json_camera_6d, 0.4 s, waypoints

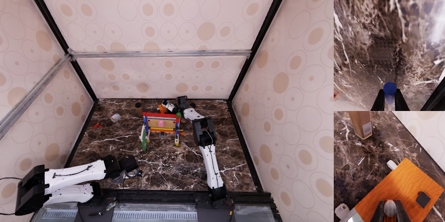R -2 5 1089, -67 5 74, 45 -77 46, 15. L -257 347 802, -16 40 90, -5 91 -41, 16. Camera 885, -1 -64 -77
{"right": {"position": [-0.002, 0.005, 1.089], "rotation": [-0.589, -0.638, -0.495, 0.449, -0.768, 0.456], "gripper": 0.015}, "left": {"position": [-0.257, 0.347, 0.802], "rotation": [0.987, 0.109, 0.121, -0.050, 0.910, -0.412], "gripper": 0.016}}

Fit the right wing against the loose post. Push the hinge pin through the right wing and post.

{"right": {"position": [-0.003, -0.012, 1.069], "rotation": [-0.587, -0.624, -0.516, 0.442, -0.781, 0.441], "gripper": 0.000}, "left": {"position": [-0.263, 0.350, 0.798], "rotation": [0.980, 0.133, 0.146, -0.057, 0.899, -0.434], "gripper": 0.000}}
